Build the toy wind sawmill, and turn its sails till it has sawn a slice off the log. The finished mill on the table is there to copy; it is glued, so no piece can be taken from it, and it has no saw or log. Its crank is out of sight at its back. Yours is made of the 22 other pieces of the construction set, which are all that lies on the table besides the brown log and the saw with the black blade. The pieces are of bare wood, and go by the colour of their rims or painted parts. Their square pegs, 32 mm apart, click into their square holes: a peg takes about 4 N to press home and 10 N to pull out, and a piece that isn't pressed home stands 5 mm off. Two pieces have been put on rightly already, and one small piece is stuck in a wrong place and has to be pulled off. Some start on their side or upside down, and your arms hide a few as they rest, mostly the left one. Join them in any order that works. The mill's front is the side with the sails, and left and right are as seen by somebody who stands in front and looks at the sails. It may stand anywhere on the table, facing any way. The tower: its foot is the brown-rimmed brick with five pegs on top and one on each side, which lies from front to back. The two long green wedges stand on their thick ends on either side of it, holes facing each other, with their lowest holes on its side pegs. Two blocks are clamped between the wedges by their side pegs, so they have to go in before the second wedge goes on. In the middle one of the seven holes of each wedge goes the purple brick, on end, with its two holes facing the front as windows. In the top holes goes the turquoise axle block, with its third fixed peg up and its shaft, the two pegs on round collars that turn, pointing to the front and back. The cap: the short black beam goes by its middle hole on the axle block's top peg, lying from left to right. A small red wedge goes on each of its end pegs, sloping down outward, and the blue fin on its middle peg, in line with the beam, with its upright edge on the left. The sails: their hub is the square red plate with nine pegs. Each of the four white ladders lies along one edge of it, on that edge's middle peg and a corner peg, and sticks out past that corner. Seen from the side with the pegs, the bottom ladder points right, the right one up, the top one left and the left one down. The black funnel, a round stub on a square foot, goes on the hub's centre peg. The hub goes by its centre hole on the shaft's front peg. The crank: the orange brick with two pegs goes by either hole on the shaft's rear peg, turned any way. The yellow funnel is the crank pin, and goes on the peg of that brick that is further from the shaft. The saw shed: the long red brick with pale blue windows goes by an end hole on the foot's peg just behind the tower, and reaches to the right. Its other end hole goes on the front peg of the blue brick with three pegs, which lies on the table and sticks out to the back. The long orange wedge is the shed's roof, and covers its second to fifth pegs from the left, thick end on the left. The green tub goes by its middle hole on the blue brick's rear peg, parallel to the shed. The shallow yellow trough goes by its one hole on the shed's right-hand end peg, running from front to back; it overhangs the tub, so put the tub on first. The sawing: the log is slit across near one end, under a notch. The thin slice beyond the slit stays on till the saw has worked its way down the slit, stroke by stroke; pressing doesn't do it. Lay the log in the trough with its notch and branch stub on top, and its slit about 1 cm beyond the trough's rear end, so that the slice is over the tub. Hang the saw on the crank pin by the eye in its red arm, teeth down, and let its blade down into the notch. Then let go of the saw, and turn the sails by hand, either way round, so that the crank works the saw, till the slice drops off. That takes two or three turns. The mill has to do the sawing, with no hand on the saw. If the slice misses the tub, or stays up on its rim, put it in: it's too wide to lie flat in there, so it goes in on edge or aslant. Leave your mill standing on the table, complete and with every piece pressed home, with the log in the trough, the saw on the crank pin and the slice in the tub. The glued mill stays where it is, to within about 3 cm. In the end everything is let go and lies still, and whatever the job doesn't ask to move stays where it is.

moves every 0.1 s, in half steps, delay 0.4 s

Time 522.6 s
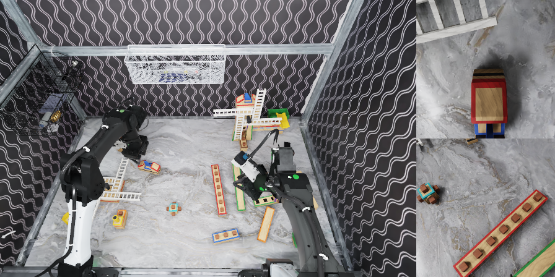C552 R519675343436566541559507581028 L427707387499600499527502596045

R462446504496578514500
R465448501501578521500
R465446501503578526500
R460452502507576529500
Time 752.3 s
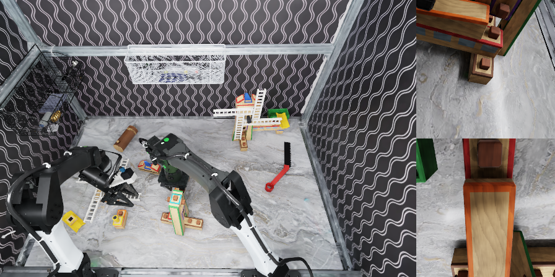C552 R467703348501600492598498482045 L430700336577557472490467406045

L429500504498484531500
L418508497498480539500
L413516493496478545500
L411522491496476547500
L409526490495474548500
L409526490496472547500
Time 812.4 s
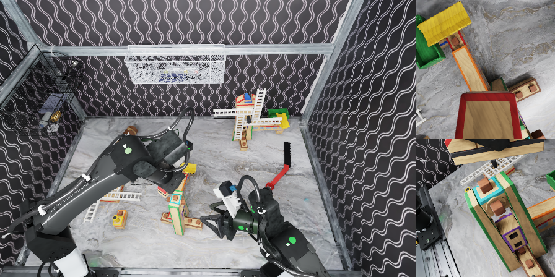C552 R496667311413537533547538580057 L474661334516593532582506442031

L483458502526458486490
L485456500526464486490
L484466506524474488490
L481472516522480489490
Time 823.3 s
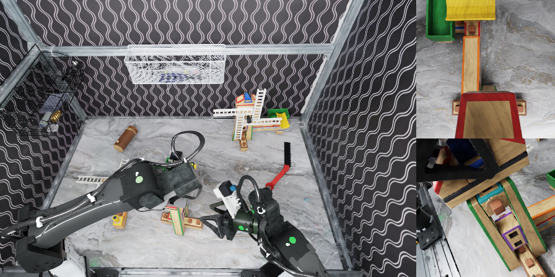C552 R496668311413537533547538579057 L475664328506588548598503482031

L498464501508500494490
L499466504508500492490
L501466504508500492490
L503466505508500492490
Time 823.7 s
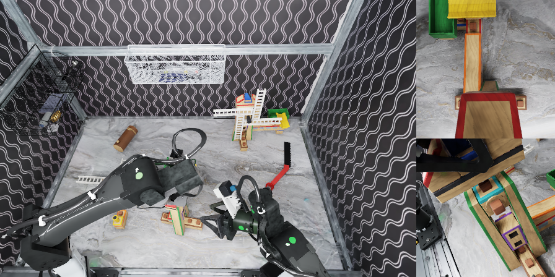C552 R496668311413537533547538579057 L475661327505589546598504482031

L501466504508500492490
L501474504508500494490
L497484503505500497490
L496488501
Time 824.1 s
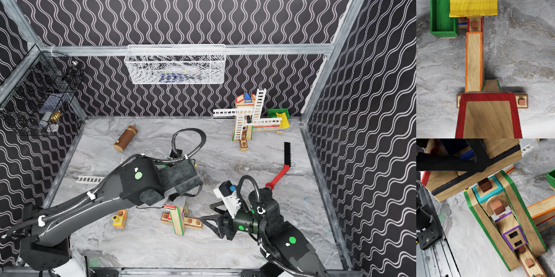C552 R496668311413537533547538579057 L474661327505589546598504482031

L496490501
L498492499
L498492499
L498494499
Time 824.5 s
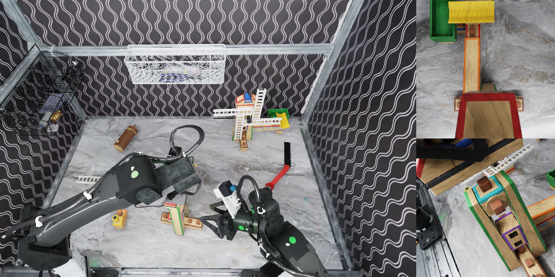C552 R496668311413537533547538579057 L475658328507588548598502482031

L498494499
hold
hold
hold
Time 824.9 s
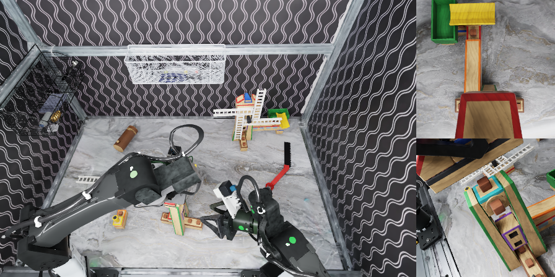C552 R496668311413537533547538579057 L475658328507587548598502482031

hold
L502506499
L505512497502502499490
L503516497
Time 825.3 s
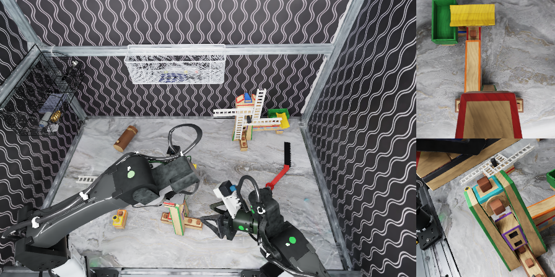C552 R496668311413537533547538579057 L474657328507587549598502482031

L503522497
L505520495
L509522498
L507520498
L506520500
L504516499
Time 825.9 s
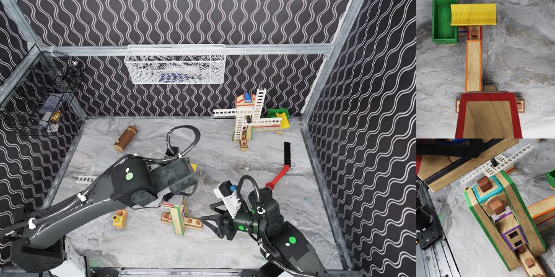C552 R496668311413537533547538579057 L473658328508587549598501482031

L504512499
L504510499
L504510499
L504510499
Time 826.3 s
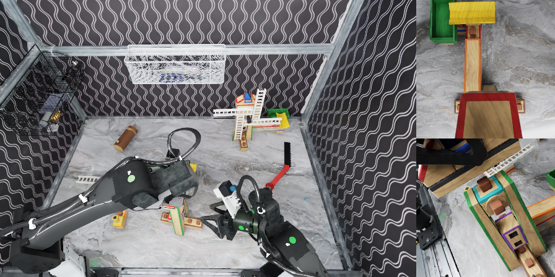C552 R496668311413537533547538579057 L474660327508587550598501482031

L502510499
L502510499
L502506499
hold
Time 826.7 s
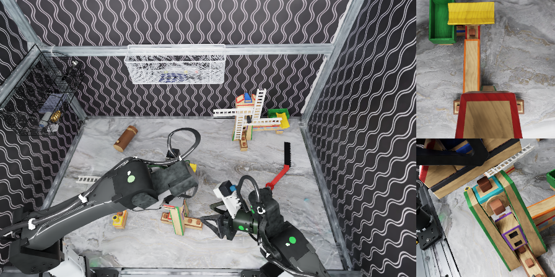C552 R496668311413537533547538579057 L474660327509586550598501482031

hold
hold
hold
L501502498
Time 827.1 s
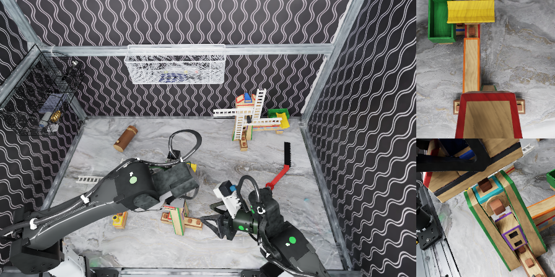C552 R496668311413537533547538579057 L474661327508586550598501482031

hold
L499504498
L496506499
L496506499
L498504499
L500504500
L500504500
L500506500
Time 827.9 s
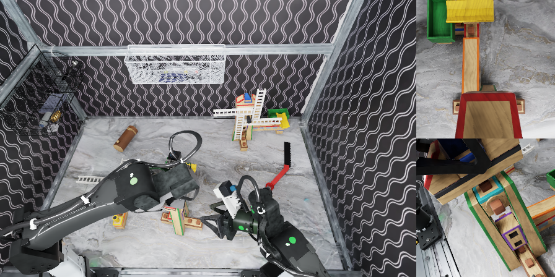C552 R496668311413537533547538579057 L474662327508586550598501481031

L500506500
L500506500
L500504500
L498504499
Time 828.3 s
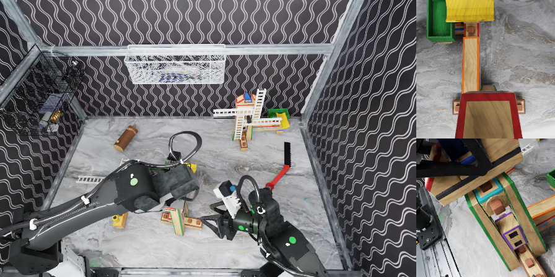C552 R496668311413537533547538579057 L474662327508586550598501481031

L498504499
L498504499
L500504500
L500506500
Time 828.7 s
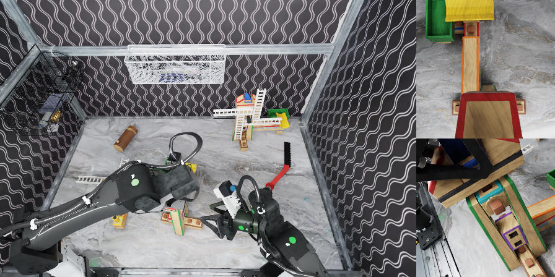C552 R496668311413537533547538579057 L474663327508586550598501481031

L500506500
L500506500
L500508500
L500510500
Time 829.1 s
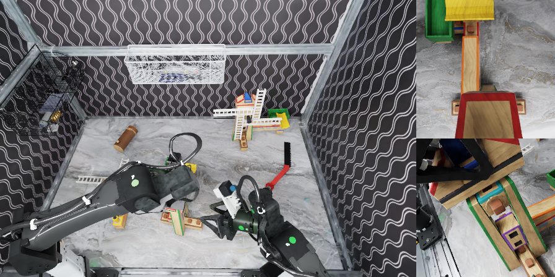C552 R496668311413537533547538579057 L474664327508586550598501481031

L500510500
L500508500
L500506500
L500506500
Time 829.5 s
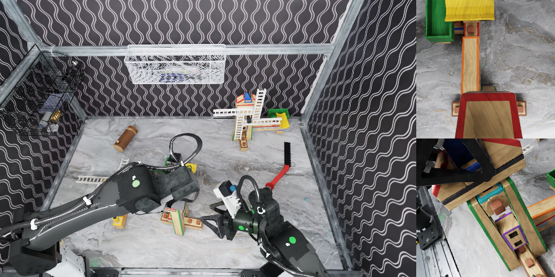C552 R496668311413537533547538579057 L474665327508586550598501481031

L500506500
L500504500
L500506500
L500506500
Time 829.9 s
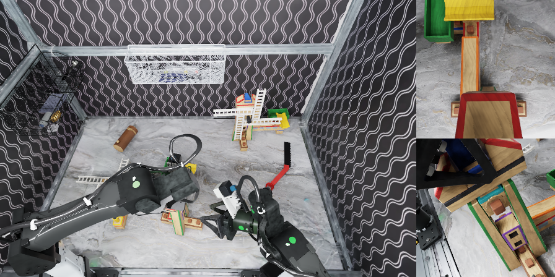C552 R496668311413537533547538579057 L474665327509586550598501481031

L500506500
L500504500
L501504498
L501504498
L501504498
L501504498
L501504498
L501504498
L501506498
L499510498498500501490
L499512496495500503490
L497514495495500505490
L496514493495500505490
L496518491495502505490
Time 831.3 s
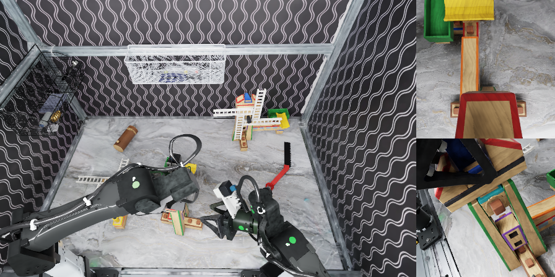C552 R496668311413537533547538579057 L474665327509586550598501481031

L494520490492502506490
L494522490492502508490
L492518490492502508490
L493520488492502508490
